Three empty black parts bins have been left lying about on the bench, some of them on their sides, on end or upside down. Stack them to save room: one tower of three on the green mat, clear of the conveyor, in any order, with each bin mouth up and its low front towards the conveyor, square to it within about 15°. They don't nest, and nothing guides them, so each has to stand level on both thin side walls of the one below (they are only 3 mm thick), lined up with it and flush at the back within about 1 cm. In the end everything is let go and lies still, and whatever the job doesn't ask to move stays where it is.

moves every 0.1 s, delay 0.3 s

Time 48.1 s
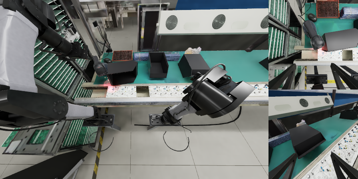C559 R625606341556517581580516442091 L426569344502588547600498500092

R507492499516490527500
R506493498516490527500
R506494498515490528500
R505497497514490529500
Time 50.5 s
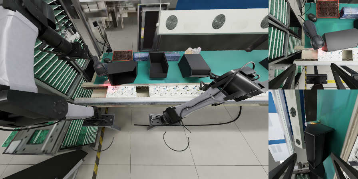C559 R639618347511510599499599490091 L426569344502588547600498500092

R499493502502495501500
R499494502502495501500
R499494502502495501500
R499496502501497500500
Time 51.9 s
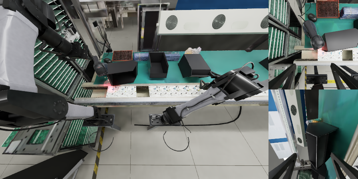C559 R639616349506508600498600493091 L426569344502588547600498500092

R504511518499502503500
R507508515499504502500
R509504514499505501500
R509502514500505499500
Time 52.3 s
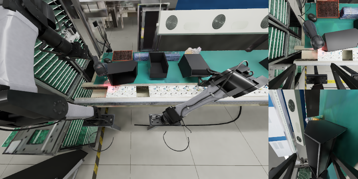C559 R637617357500507600498600493091 L426569344502588547600498500092

R508502513500504499500
R507504511500505500500
R508503509500505499500
R507501509500505499500
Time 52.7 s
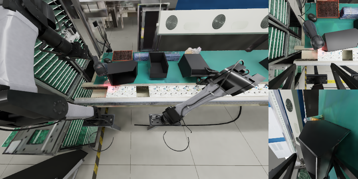C559 R638618362499508600497600492091 L426569344502588547600498500092

R508500509500504498500
R508500509500504498500
R508501507500504499500
R507502504500504499475
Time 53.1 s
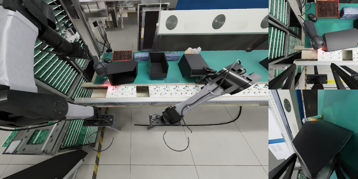C559 R638619365500508600496600492091 L426569344502588547600498500092

R506503502500504500475
R506502501500504500487
R506501501500504500500
R506501501500504499500
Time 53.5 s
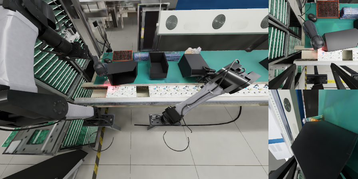C559 R638619367500508600497600492075 L426569344502588547600498500092

R506501501500504499500
R505502501499504500507
R504502501499503500500
R503502500
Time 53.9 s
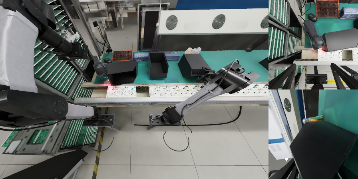C559 R638619367500508600498600492070 L426569344502588547600498500092

R502502500
R502503500
R501503500
R500503500
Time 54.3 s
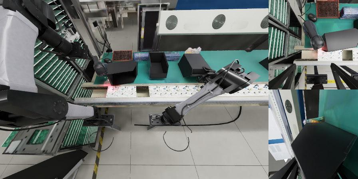C559 R639619367502508600499600492070 L426569344502588547600498500092

R500503500
R500503500
R500503500
R499503500
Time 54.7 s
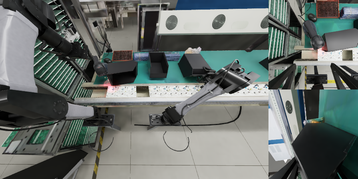C559 R640619367503508600499600492070 L426569344502588547600498500092

R499503500
R499503500
R498500501499500499500
R497498502498500497500
R494492504498500492500
R491485505499500488500
R485479507500499483506
R480475506500498477500
R474473503500496471500
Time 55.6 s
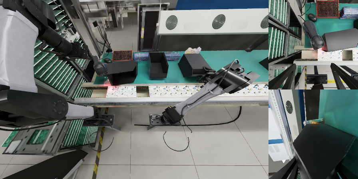C559 R640619368505508600502600491070 L426569344502588547600498500092

R469472501500495466500
R466473501500494463500
R464474500500494462500
R463476499500494461500
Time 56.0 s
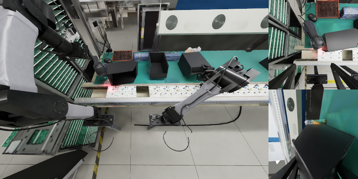C559 R637615370508510599513598489069 L426569344502588547600498500092

R462479498501494462500
R462482498501495462500
R462484497502495462500
R463487496502495462500
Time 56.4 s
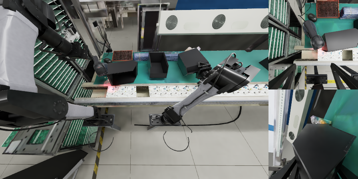C559 R629609371508510599541590488069 L426569344502588547600498500092

R465488495502496462500
R467489494503498462500
R469489493504499462500
R472488493505500462500
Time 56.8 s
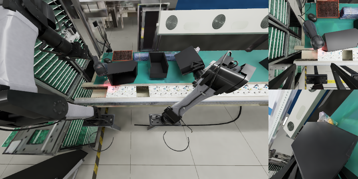C559 R618608372505509599565575490069 L426569344502588547600498500092

R474488492505501462500
R474490492505501464500
R475492491505500465500
R478493491505500468500
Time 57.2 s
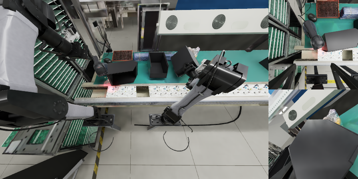C559 R607610373504509600585553492068 L426569344502588547600498500092

R479493491506500471500
R483494492506500475500
R486493493507499478500
R490491494507499483500
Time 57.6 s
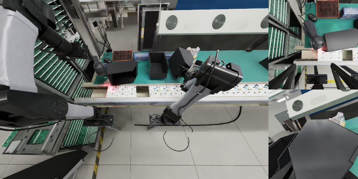C559 R598613372504509599596528493068 L426569344502588547600498500092

R491491493507499486500
R492491493506499489500
R492492493506498490500
R493492493506498492500
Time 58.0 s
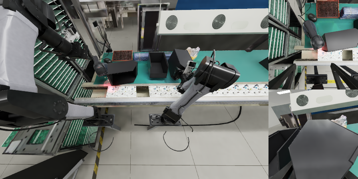C559 R594615372505509599599512494067 L426569344502588547600498500092

R493493493505498493500
R492494493505498494500
R493494493504498495500
R494493493505498497500
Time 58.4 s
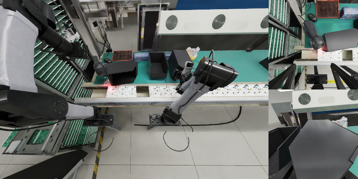C559 R593617372505508600600506494067 L426569344502588547600498500092

R495493493504498498500
R495492493505498498500
R495492493504498498500
R495492493504499498500
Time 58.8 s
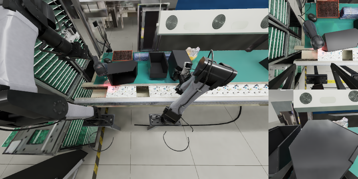C559 R592617372505508600600503495067 L426569344502588547600498500092

R496492494504499499500
R497491496504498499500
R498491498504498499500
R498492499503498499500
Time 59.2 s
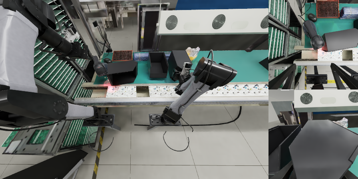C559 R592618371505507600600502495067 L426569344502588547600498500092

R499492500503498499500
R499493500503498499500
R499493501503499498500
R498494501502499498500
